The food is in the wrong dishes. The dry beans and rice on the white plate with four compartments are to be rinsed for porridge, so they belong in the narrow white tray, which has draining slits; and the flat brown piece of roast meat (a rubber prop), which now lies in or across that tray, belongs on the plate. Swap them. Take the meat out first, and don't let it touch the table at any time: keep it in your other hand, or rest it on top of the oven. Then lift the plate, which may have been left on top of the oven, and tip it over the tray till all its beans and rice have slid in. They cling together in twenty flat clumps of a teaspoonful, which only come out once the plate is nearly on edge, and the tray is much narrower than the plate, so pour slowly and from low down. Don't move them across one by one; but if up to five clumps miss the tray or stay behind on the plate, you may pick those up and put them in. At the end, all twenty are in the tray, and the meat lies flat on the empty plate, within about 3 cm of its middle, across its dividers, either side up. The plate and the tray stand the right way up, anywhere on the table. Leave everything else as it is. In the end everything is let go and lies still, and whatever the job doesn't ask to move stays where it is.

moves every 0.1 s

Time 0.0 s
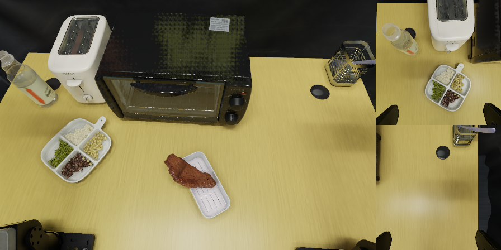C562 R594564301501589545600501497093 L408562310504587550600498495092

R495503499500499500460 L499505499499501500460
R490505497500499499460 L497511499499502500460
R478510494501497497482 L494523498498504499460
R469510492504497496500 L492530496498506499474
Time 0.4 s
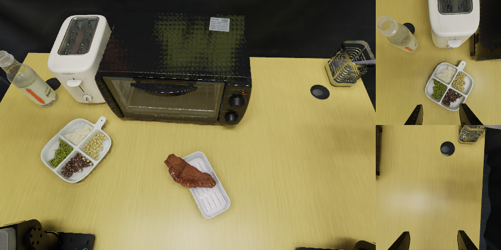C562 R589569300500590543600499502053 L407569310504589546600498495035

R476506491504499497500 L495522495499507499486
R477507490504501497500 L496522495499509498500
R474510491503501497500 L495525496500509498500
R469513489503500497500 L494531495499510498500
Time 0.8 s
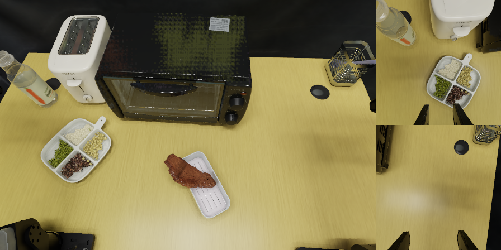C562 R578573296500590544599495510053 L403580309508591540599496491027

R469512490504500496500 L495533495499511498500
R469512489505501496500 L494533496499511498500
R470512490505501496500 L494532496499511498500
R471511490506502496500 L494533496498511497500
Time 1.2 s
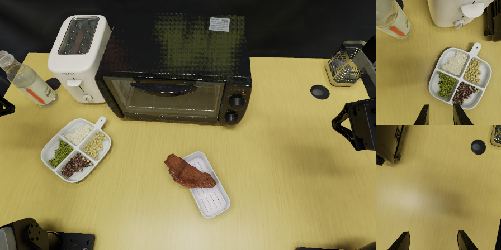C562 R565579292501589545598490519053 L400592306512593535598493484027

R471510491507502496500 L493536497498512497500
R472510491507502496500 L493538498497511497500
R471509491508501496500 L493539497497511497500
R470509492508501496500 L493538497497511497500
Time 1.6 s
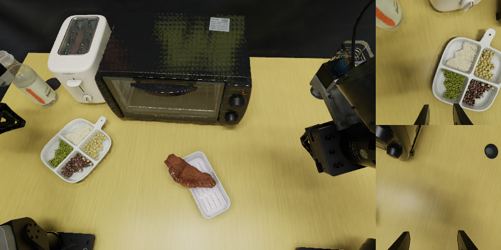C562 R553584287502587549595483526053 L397606305516594529597490477027

R469511493507501496500 L493538497497511497500
R469512493507501496500 L494535498498510497500
R468512493508500496500 L495531498499510497500
R468511493509499496500 L495528498499509497500
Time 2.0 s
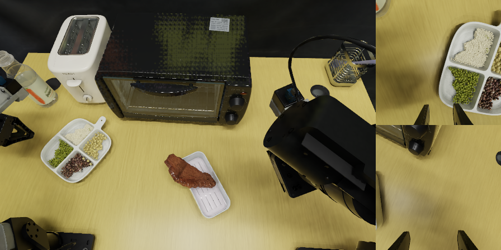C562 R540589282504585553591475533053 L394618304520595523595487470027

R467511494509499496500 L497521499499507497500
R466511494509498496500 L498515500500506497500
R466510494509498497500 L499510501501505497500
R465510494509497497500 L499506501502504498500
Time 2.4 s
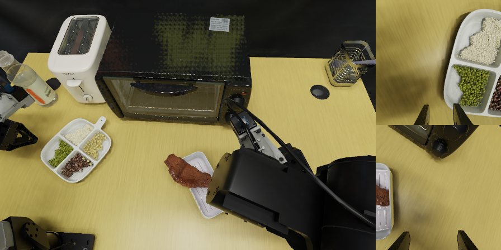C562 R529595278506582557586467539053 L392624303522596519593486466027

R463509494510496497500 L501503501502503498500
R461507494510495497500 L501501502502502498500
R459505495511495498500 L501500502502501498500
R456502496511494499500 L502500502502501498500
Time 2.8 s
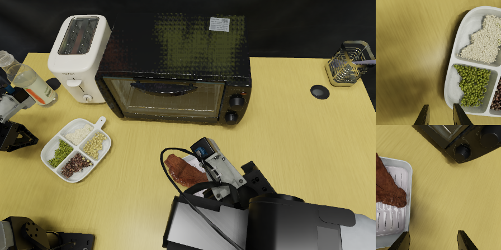C562 R518602274508578563578457544053 L392624303522596519593486465027

R457502496511494499500 L501500502502501498500
R456503496511493499500 L501500502
R456504496511493498500
R458504497510493498500
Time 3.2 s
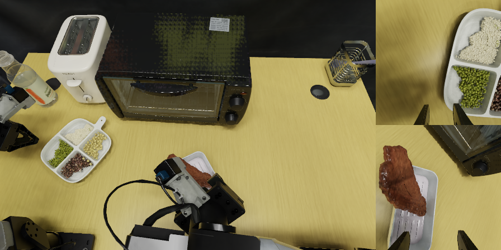C562 R505608271507573569571448548053 L393624303524595520592485464027

R468499499509495500500
R472497500508495500500
R473496500508495501500
R473498500507495500500
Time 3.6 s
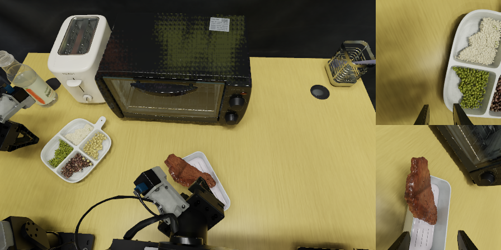C562 R498611270505569572566444549053 L393624303524595521592484464027

R477498499506495500500
R479496500506496501500
R480494500506496501500
R481494500505497501500
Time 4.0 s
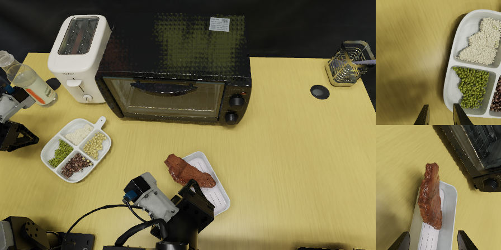C562 R494613269504567574563440550053 L393624303524595521592484464027

R482495500505497502500
R482495500505497502500
R483495500505497501500
R485494500504498502500
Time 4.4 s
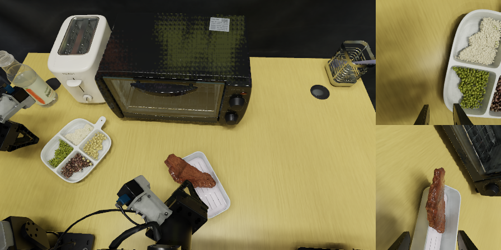C562 R492614269504566575560438551053 L393624303524595521592484464027

R488493500504499503500
R489492501503499503500
R489492501503499503500
R490492501503499503500
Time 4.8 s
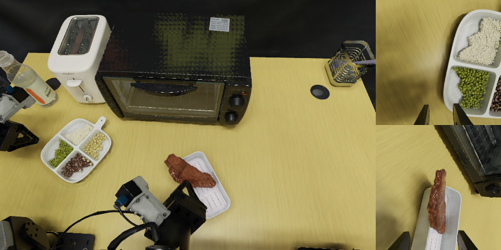C562 R491613269503565576560438551053 L393624303524595521592484464027

R490493501503499503500
R492494500503500503500
R495496500
R498498500
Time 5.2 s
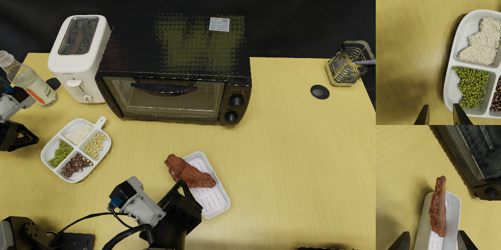C562 R489612269501563577561438550053 L393624303524595521592484464027

hold
hold
hold
hold
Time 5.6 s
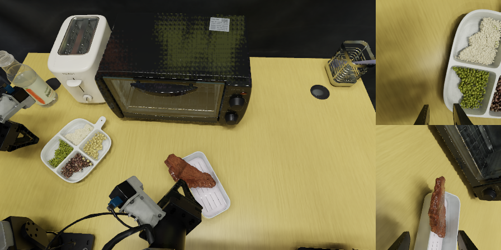C562 R489612269501563578561438549053 L393624303524595521592484464027

R500502503 L501503500499500499500
R500504505499502499500 L501505499498500499500
R502510512499504497500 L503511498496500497500
R504514518499505496500 L504515498494501496500
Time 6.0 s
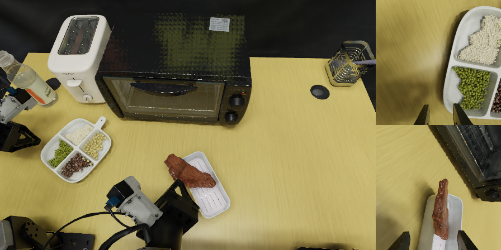C562 R488613270502563578562438549053 L393627303526595518592481464027

R507517524499507495500 L506520497492501495500
R507517527499508495500 L507521497491502495500
R506515523499507496500 L507518499493502496500
R506513519499506496500 L505514500494502497500
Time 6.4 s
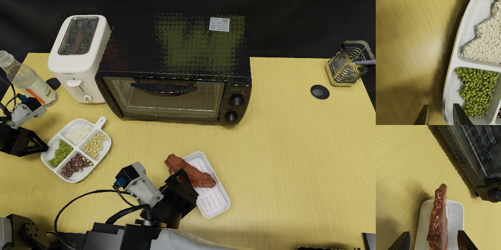C562 R489619277511563577562435544053 L395634300532594508590472467027

R505508513499504497500 L504508502497502498500
R504505509499503498500 L504504504
R505502506 L503500505
R505501505 L502498505
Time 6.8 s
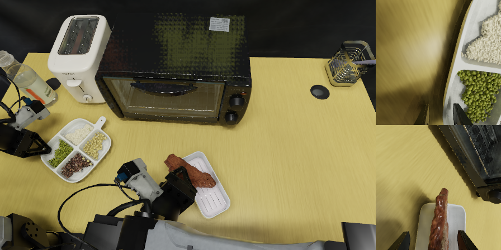C562 R489620279513563577562435543053 L395636300534594505589470467027

R505501505 L502498504
R505501505 L502498504
R506500505 L502498504
R506500504 L502498504
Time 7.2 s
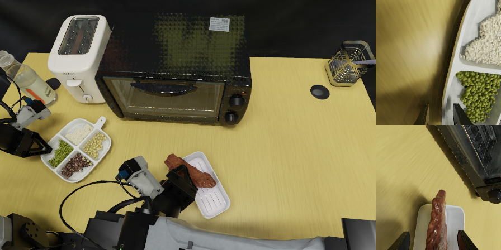C562 R490620280514563576563435542053 L396636300534594505589470466027

R505499503499500499477 L501498504500501500479
R505498502499500499477 L500498503500500500479
R506497501499500499476 L499499502500500500493
R507496501499499499486
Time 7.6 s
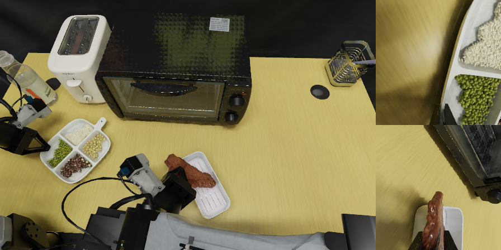C562 R490620281515563576563435542020 L396636301534594505589470466005

R506496500499499499478
R507496500499499499483
R506498499498499499489
R506499498498499499490
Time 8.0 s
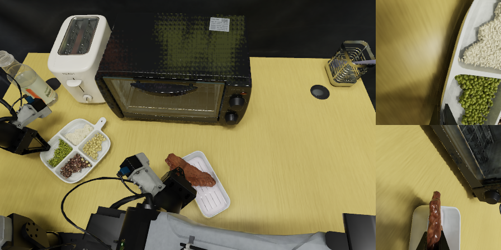C562 R490620282515562577563434541011 L396636301534594505589470466005

R506499498498499499490
R505499498498499499490
R505496498
R503492498
R501484498
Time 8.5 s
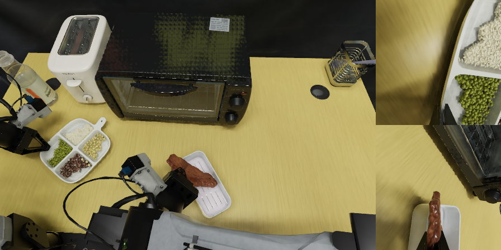C562 R492620281516563576562434542011 L395636301534594505589470466005

R500475499
R496463500 L500500500500500500496
R491454501502500505490
R489452501502500506490 L500497500
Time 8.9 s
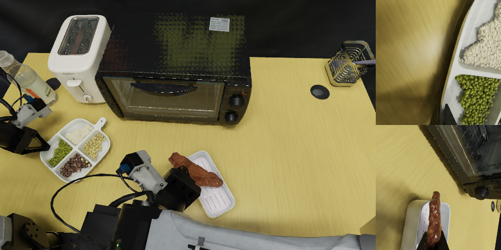C562 R493612280518564575559432544011 L395636302534594505589470466005

R490457501503500506490 L500494500
R491467501503500506490 L500486500
R493475500502500505490 L501480500
R494480500502500505490 L501480502
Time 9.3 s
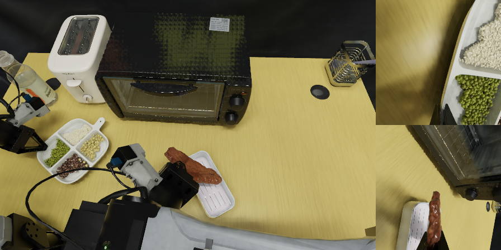C562 R492605281517564575560433544011 L395633301534594502589469466005

R494483500502500505490 L501480503503500500497
R495485500502500505490 L501480503504500500497
R495485500503500505490 L501480503504500500497
R495485500503500505490 L501481503504500501497
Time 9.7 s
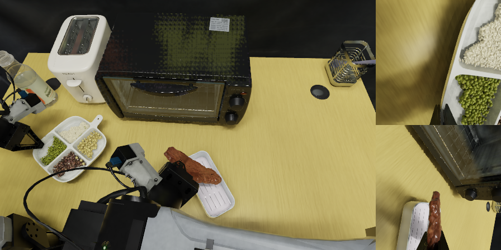C562 R492605281517564575560433544011 L395630301534594502589469466005

R495485501503500505490 L502482503504500500497
R496486501503500504490 L502482502504500500497
R497490501502500503490 L502482502504500500497
R499495501 L502485503504500500497
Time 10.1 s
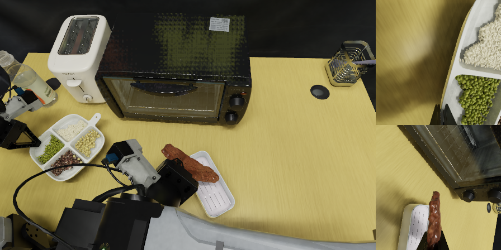C562 R491602281515564575563435543011 L395627301534594502589469466005

L502488503504500500497
L502490502504500500497
L503491501503500500497
L503491501503500500497
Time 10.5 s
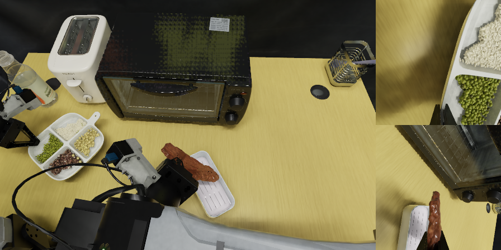C562 R491601281515563576563435542011 L395625301533594503589470466005

L503492501
L502496501
L502498502
L502499502
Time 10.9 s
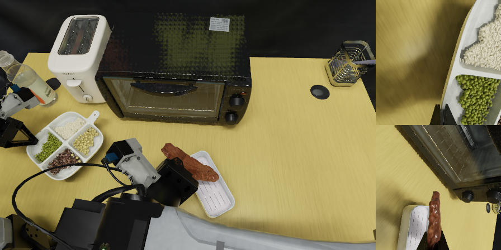C562 R491601281515563576563435542011 L395624301533594504589471466005

L502499501
hold
hold
hold
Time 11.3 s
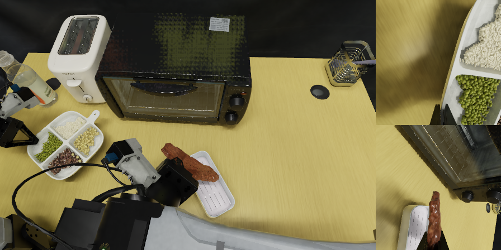C562 R491601281515563576563435542011 L395624301533594505589470466005

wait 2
R505499501499499500491 L504498499501501500497
R509498502498498501491 L508496497501502500497
R523495504496495503491 L517492492502506500497
R535494507493493504491 L526491487502508500497
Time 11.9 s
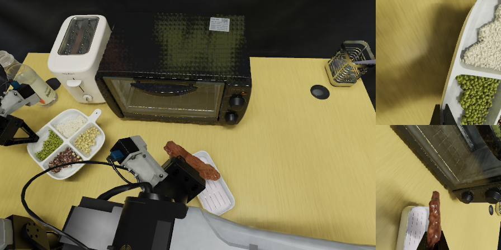C562 R494598282509564576567440544011 L398621302532595507588473461005

R531498506493494500491 L522497487501507500497
R531500505492492500491 L526499482499508499497
R532507504491491501491 L530499479499510499497
R539508504489490501491 L534496477499511499497
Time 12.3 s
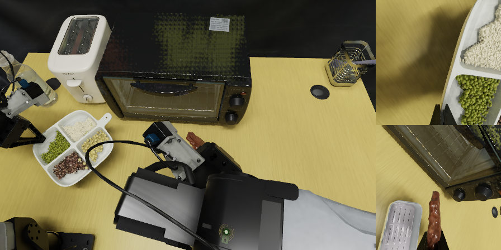C562 R505594285500568573570447549011 L407616299531595508584476451005

R540505505489490504491 L535494479500512500497
R538507504489489505491 L537494479500512500497
R537511502489488504491 L536496479500511499497
R535514501489488505491 L536495480499511499497
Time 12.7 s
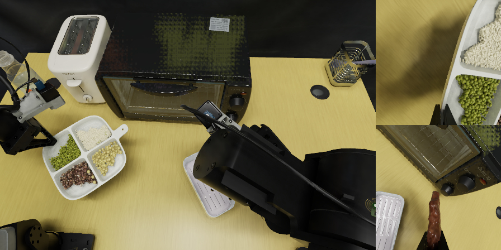C562 R520590289489572569573459554011 L419610295531595508575481436005

R534515501489488507491 L536495481499510500497
R532516500490488508491 L535496481498509500497
R529517500491488509491 L534495483499509500497
R527519500492488510491 L534494484499509500497
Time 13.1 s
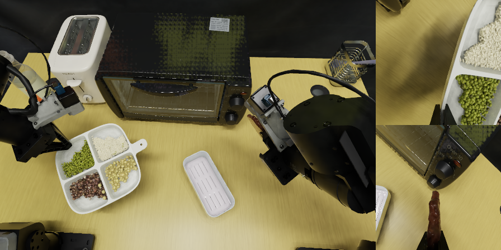C562 R535590293478572566577471557011 L432605290533594506563483424005

R524519500492489510491 L533494487499508501497
R522519500493489511491 L533491490501508501497
R519517502495489512491 L534487494502508501497
R516516502496489512491 L531486497503508502497
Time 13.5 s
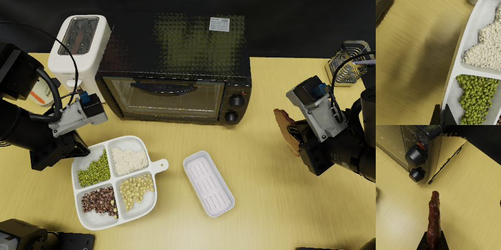C562 R549592297472570566582482555011 L445601285535594503549484414005

R514514503497489513491 L531486498503508502497
R514513505499490514491 L532488499503508503497
R513512506500490514491 L532490500503508503497
R510510505501490514491 L533491502503508503497
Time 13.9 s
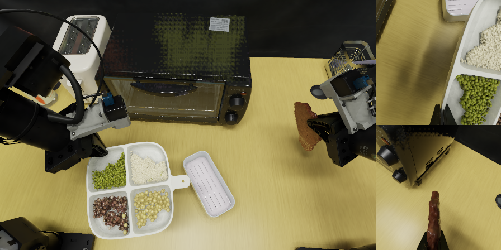C562 R560593301466565568585491551011 L458595283536593502535489407005

R508508505501490513491 L533491504503509503497
R506508505501490513491 L533491506504509503497
R501509504501490511491 L535492507504510503497
R497510502500490509491 L536492507505511503497
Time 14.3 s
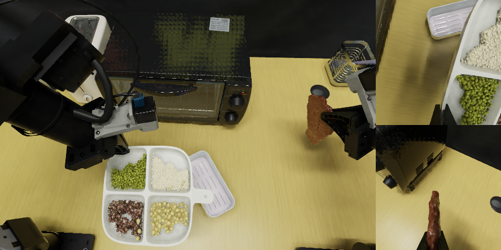C562 R567593304461558571586496551011 L470589282537593501520493402005

R494509500500491508491 L534494508505510502497
R493509499499492506491 L535494508505511502497
R491510498498492505491 L537494510506513502497
R490510498498493504491 L535496510506513502497
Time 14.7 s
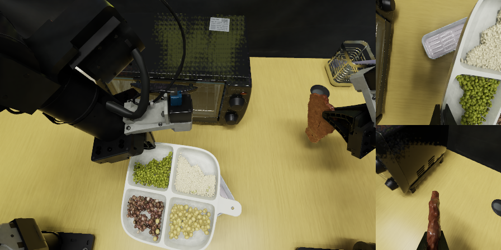C562 R568593305458556571585498552011 L483585283538592500505497400005

R491510498498493504491 L535498511506514502497
R492510498498494504491 L536498512507516502497
R492510498498494504491 L533499512507514501497
R493508497498495503491 L534501512507515501497
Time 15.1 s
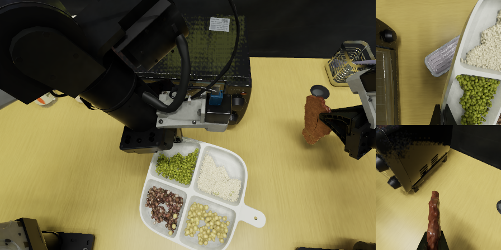C562 R567594305455557569584500555011 L495581285540592498489503401005

R495504498499496502491 L537501513508517501497
R497501499 L532504513507515501497
L533507514507516500497
L535507516508518500497
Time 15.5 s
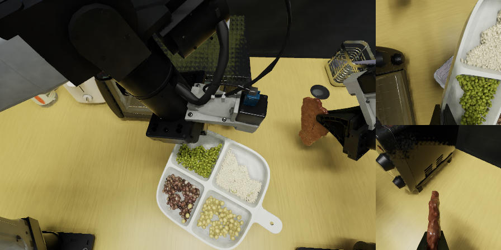C562 R565595304452556567582502557011 L504580287541591498475509403005

L530507514507515500497
L531512513507517499497
L534513515508519498497
L539517519509522497497
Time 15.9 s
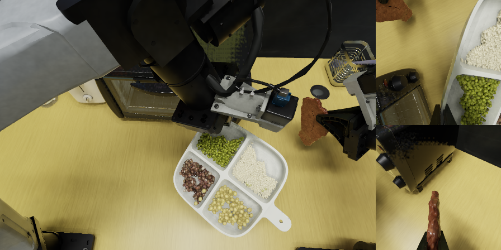C562 R565595304451556567582502558011 L516579292545589498458519412005

L539523519510522497497
L527521515507517498497
L522521514507515498497
L521519514507514497497
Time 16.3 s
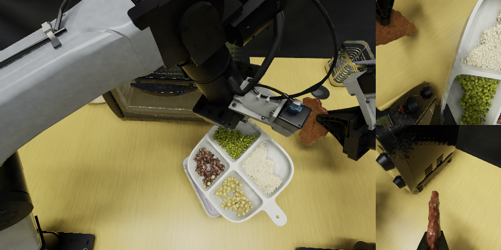C562 R565595304451556567582502558011 L524583296548588497444528422005

L521521515507513497497
L515521513505510499497
L511521512504508500497
L510519512504506499497
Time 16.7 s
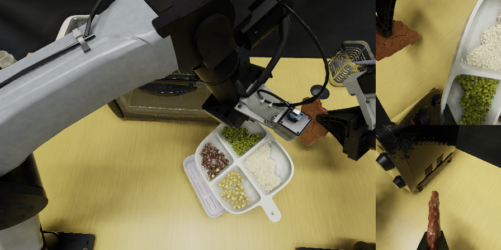C562 R565595304451556567582502558011 L528586297550587496437533430005

L510519513504505499497
L507522512502505501497
L505526510501504503497
L506528511501504503497
